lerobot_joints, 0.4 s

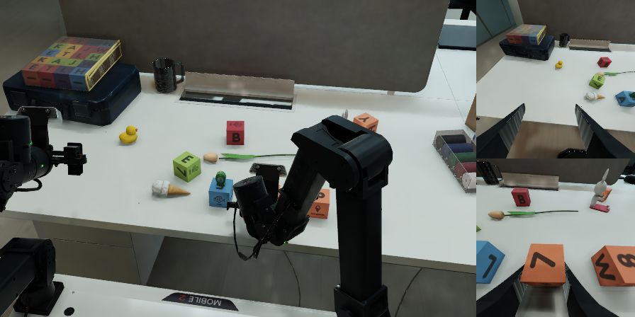R joints 48 103 30 40 44 23, 330 -97 30, 90 2 -43, 2 -100 1, 47. L joints 5 18 32 -39 1 1, 213 324 196, 89 9 -45, 10 -99 0, 75. Camera -461 -166 762, 78 14 -61, 17 -98 0
{"right_j1.pos": 48.1, "right_j2.pos": 103.1, "right_j3.pos": 30.1, "right_j4.pos": 40.4, "right_j5.pos": 43.8, "right_j6.pos": 22.7, "right_grip.pos": 54, "left_j1.pos": 5.2, "left_j2.pos": 17.7, "left_j3.pos": 31.5, "left_j4.pos": -38.9, "left_j5.pos": 1.1, "left_j6.pos": 0.6, "left_grip.pos": 85}

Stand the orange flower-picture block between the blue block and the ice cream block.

{"right_j1.pos": 48.2, "right_j2.pos": 103.4, "right_j3.pos": 30.1, "right_j4.pos": 41.4, "right_j5.pos": 44.7, "right_j6.pos": 22.8, "right_grip.pos": 32, "left_j1.pos": 5.2, "left_j2.pos": 17.7, "left_j3.pos": 31.5, "left_j4.pos": -38.9, "left_j5.pos": 1.1, "left_j6.pos": 0.6, "left_grip.pos": 86}
